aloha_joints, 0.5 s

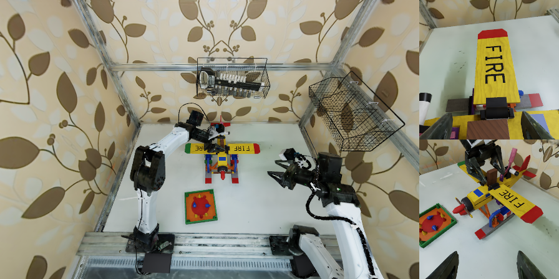R joints -7 45 47 -43 -49 -33, 230 -206 266, 58 69 -43, 77 -64 0, 59. L joints -22 118 99 -36 53 54, 410 -11 195, 1 -87 -50, -100 4 -8, 70. Camera -124 31 871, 64 3 -77, 2 -100 -2
[-0.383, 2.065, 1.728, -0.628, 0.926, 0.944, 0.74, -0.131, 0.786, 0.825, -0.745, -0.863, -0.580, 0.62]

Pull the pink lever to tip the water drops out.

[-0.379, 2.069, 1.727, -0.665, 0.924, 0.905, 0.74, -0.131, 0.786, 0.825, -0.745, -0.863, -0.580, 0.63]
